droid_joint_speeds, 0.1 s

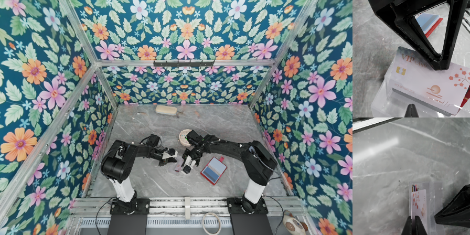R joints 45 104 67 -38 -35 -104, 195 22 81, -27 55 -79, 50 78 38, 5. L joints -19 102 41 -9 60 68, 231 73 52, -13 -86 -49, -99 15 1, 0. Camera -110 62 911, 62 0 -78, 0 -100 0

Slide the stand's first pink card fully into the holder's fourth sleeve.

[0.01, 0.01, 0.05, -0.02, 0.00, 0.01, 1.00, 0.00, 0.00, 0.00, 0.00, 0.00, 0.00, 1.00]
